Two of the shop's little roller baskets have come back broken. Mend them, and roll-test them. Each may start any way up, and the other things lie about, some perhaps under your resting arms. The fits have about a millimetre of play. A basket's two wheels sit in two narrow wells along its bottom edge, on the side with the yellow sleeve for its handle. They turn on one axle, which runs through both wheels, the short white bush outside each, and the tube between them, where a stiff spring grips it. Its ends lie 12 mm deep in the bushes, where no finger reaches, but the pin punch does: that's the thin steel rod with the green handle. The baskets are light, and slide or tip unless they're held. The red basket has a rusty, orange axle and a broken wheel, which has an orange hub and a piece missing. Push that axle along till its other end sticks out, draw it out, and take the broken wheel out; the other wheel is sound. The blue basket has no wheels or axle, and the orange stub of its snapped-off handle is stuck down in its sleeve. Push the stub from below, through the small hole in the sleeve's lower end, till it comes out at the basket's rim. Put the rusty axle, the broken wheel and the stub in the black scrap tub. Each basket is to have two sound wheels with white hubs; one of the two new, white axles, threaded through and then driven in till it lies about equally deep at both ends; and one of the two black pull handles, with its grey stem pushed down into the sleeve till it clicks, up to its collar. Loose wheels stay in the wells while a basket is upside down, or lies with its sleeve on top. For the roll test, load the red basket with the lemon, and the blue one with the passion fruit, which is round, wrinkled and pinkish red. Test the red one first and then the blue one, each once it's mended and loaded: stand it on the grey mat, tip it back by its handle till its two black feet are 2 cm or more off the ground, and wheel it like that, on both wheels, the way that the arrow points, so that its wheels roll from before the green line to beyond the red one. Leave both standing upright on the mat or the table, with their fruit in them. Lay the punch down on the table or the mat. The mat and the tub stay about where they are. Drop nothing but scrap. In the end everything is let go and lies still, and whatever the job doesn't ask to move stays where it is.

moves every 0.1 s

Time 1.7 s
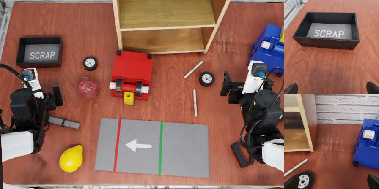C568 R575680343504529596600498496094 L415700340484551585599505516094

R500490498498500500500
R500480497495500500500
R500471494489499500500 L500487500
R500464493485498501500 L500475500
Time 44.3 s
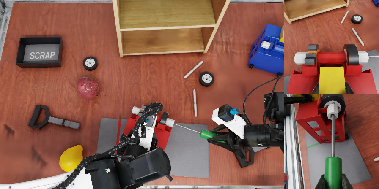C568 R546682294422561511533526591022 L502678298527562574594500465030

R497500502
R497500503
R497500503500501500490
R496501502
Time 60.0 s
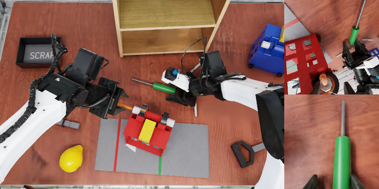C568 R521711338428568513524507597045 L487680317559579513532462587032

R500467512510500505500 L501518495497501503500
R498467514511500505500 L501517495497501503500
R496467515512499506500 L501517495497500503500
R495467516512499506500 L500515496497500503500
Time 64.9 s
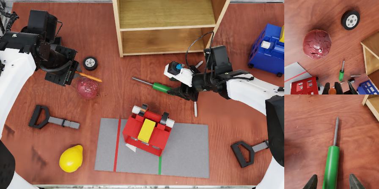C568 R521702341425564519524500597045 L450678341531593522532468589007

L464497520502496514494
L462498521502496515494
L457498527503495517494
L463498522503496514494
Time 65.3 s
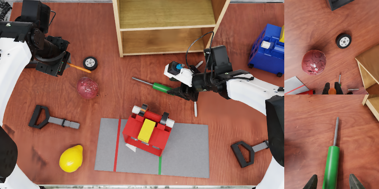C568 R521702341425564519524500597045 L443677347520595525532470590007

L462499522503496515494
L460499523503496516494
L455500528503495517494
L461500523503496515494
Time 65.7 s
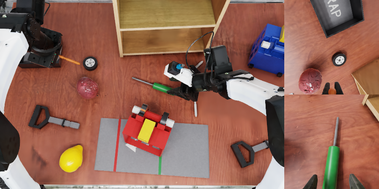C568 R521702341425564519524500597045 L432678356505596528532472591007

L461501522503496515494
L459501524503496516494
L455500530505495518494
L460499526504496515494
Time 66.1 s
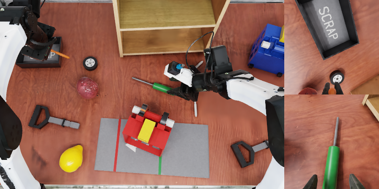C568 R521702341425564519524500597045 L423680363492595529531474592007

L459501525504496516494
L458501527505496517494
L454503531506495518494
L459502526505495516494
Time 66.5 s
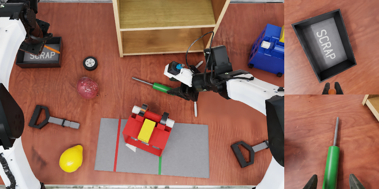C568 R521702341425564519524500597045 L414684370480593531531476592007

L463508523505496514494
L468511520505496513494
L471513519505497512494
L474513515504497510494
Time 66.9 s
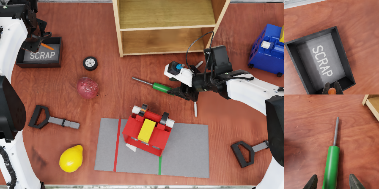C568 R521702341425564519524500597045 L408688375471590533530476592007

L478514509503498508494
L482514505502498507494
L485513503501499506494
L486510504501499505494
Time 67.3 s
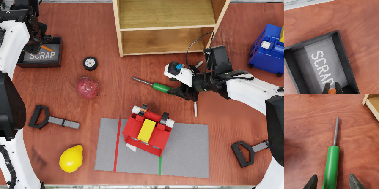C568 R521702341425564519524500597045 L406692376469589533530476592007

L487510504501499505494
L487510502501499505494
L487511501501499505494
L487511501501499505494
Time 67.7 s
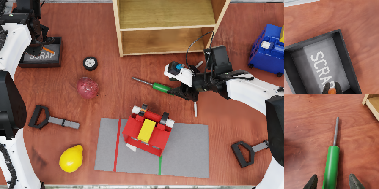C568 R521702341425564519524500597045 L406696376469589534530476592007

L487506502501499505494
L487503503501499505494
L487501502501499505494
L488501501500499504494
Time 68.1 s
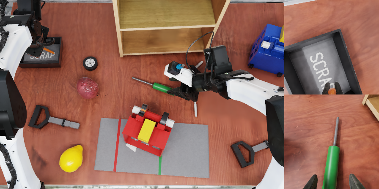C568 R521702341425564519524500597045 L406697376469589534530475592007

L488501501500499504494
L488501500500499504494
L489501501500499504494
L492500501500499503494
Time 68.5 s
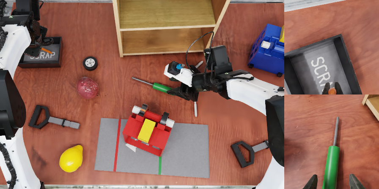C568 R521702341425564519524500597045 L403697377466588534530476592007

L496501500
hold
hold
hold
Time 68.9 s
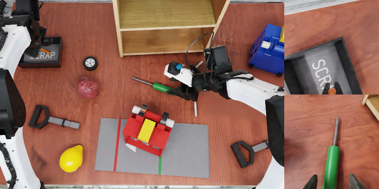C568 R521702341425564519524500597045 L403697377465587534531477592007

hold
L501499500500500500534
L501499500500500500534
L501499500500500500523
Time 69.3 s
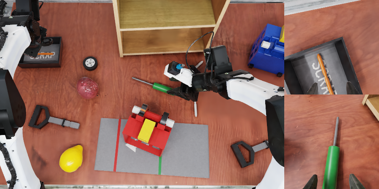C568 R521702341425564519524500597045 L403697377465587534531477592040

hold
hold
hold
L501486500
L501473500
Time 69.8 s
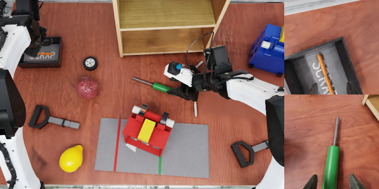C568 R521702341425564519524500597045 L403696377465587533531477592040

L509454494500504500500
L517440487499508500500
L531441473497515501500
L545437466497521501500
